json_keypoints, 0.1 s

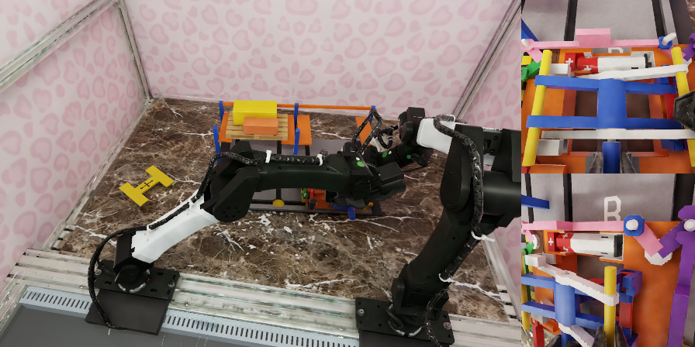R 345 -212 97, 20 55 -81, 10 -83 -54, 7. L 300 -161 89, 71 6 -71, 8 -100 -1, 13. Camera -278 -32 746, 67 10 -74, 15 -99 0
{"right": {"points": [320.8, -278.6, 194.4, 343.6, -201.3, 104.5, 346.3, -223.7, 89.9]}, "left": {"points": [215.4, -167.5, 174.2, 301.4, -177.0, 89.4, 298.9, -144.1, 89.6]}}

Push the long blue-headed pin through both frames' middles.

{"right": {"points": [320.9, -278.5, 194.5, 343.8, -202.6, 103.7, 346.2, -222.1, 91.0]}, "left": {"points": [217.0, -166.7, 174.5, 303.6, -174.6, 90.5, 301.3, -145.7, 90.4]}}
